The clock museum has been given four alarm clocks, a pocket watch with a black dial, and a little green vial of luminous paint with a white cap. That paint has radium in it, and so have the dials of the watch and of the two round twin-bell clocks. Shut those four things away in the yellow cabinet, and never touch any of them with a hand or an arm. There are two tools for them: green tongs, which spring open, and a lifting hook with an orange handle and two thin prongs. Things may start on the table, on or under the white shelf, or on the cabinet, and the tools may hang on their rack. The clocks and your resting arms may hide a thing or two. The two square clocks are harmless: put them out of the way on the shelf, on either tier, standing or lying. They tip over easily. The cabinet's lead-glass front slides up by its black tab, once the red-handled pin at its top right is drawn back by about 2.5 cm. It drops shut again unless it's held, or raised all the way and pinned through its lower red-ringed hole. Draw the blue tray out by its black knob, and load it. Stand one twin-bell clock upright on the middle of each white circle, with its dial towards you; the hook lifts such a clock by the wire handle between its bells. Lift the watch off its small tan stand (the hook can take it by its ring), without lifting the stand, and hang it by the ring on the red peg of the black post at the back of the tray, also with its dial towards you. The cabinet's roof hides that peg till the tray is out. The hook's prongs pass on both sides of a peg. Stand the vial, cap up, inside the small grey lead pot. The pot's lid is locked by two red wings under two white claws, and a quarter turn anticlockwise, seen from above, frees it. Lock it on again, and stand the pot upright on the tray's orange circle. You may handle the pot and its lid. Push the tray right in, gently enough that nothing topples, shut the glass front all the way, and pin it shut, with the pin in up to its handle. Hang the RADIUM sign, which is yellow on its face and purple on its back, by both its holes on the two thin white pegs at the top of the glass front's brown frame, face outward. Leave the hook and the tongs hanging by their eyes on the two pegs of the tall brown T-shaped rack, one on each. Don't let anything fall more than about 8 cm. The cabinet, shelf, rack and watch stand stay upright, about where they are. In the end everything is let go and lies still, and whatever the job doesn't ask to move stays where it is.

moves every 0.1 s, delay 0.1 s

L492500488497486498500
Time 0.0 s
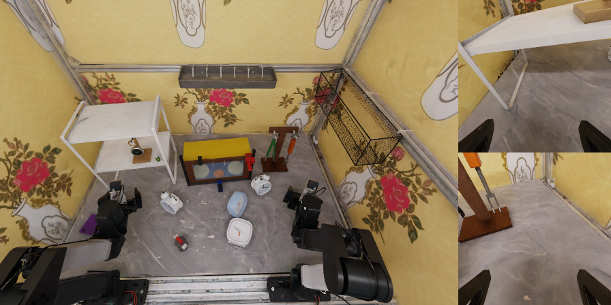C550 R578685350526538589595508469092 L393676346467527590594519529092

L483501477493472496500
L498476475499469494500
L512453478506470493500
L535451475507481494500
L544462470504489495500
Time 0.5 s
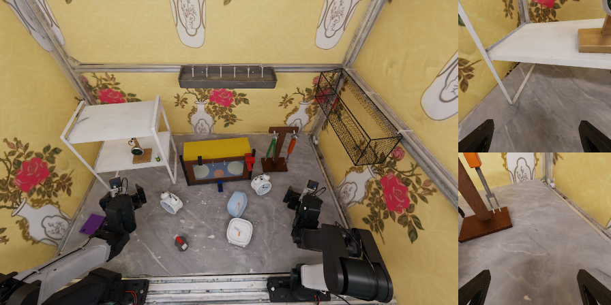C550 R578685350526538589595508469092 L400665343454526585589510545092

L548487463496497500500
L548502460492503503500
L550505460491507505500
L552504463492509505500
L555499466494510504500
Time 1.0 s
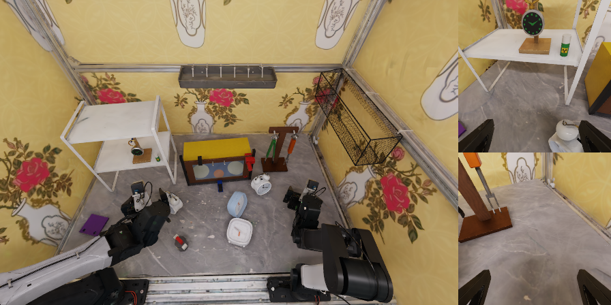C550 R578685350526538589595508469092 L429658332468531589595506532092

L556495468497510504500
L559500467494512502500
L563504466491514501500
L564506466491514500500
L565506466490515500500
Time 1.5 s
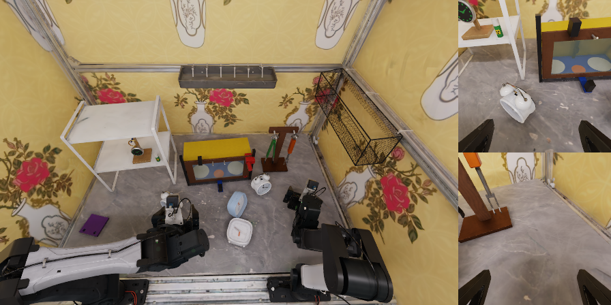C550 R578685350526538589595508469092 L460659319490540591599507508092

L569506466491516500500
L574504467492517499500
L576509469494516496500
L576514471495515493500
L558537476496511497500
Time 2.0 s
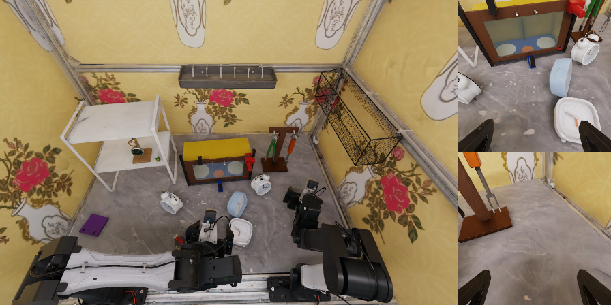C550 R578685350526538589595508469092 L491663305513550586599501484092

L541556480497509502500
L523563486498506506500
L512562490499504507500
L505544494500502506500
L502529496501502505500
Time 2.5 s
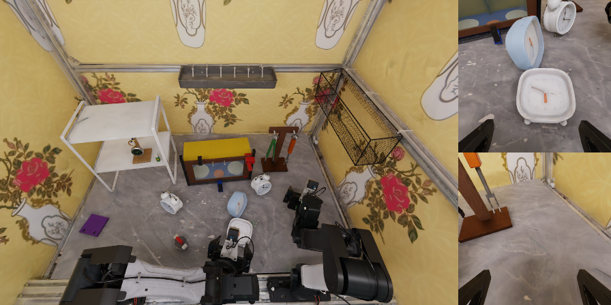C550 R578685350526538589595508469092 L505684298520555581597502474092

L499514498502501504500
L497508499502501504500
L496502501502500503500
L497498503502499502500
L496499503502499503500
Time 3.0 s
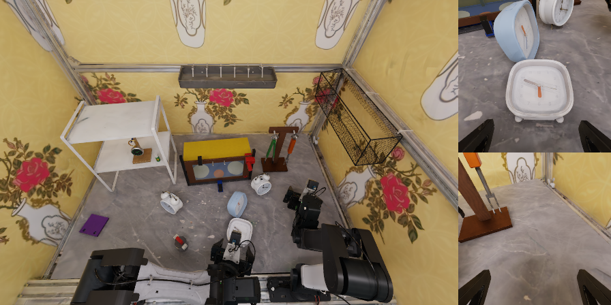C550 R578685350526538589595508469092 L507688297522555581596500473092

L495499502502499503500
L496499502502499503500
L496499502502499503500
L495499502502499503500
L496499501502499503500
L496499501502499503500
L496499502502499503500
L495499502502499503500
L495499502502499503500
L496499502502499503500
L495499502502499503500
L495499502502499503500
L498508506502500503500
L500518510503500503500
L500525511502501504500
L496531513501501507500
L496523514501500506500
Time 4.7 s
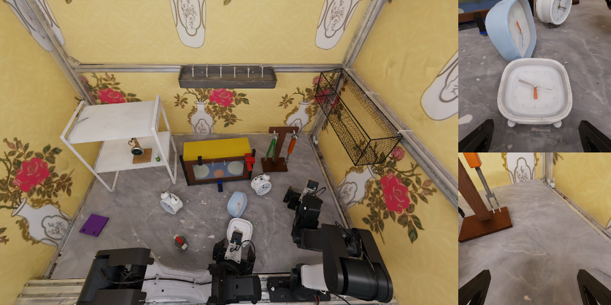C550 R578685350526538589595508469092 L509692298523554581596499473092

L497515513501500505500
L497510512501500504500
L495509512501499505500
L493509509501499506500
L492509506501499506500
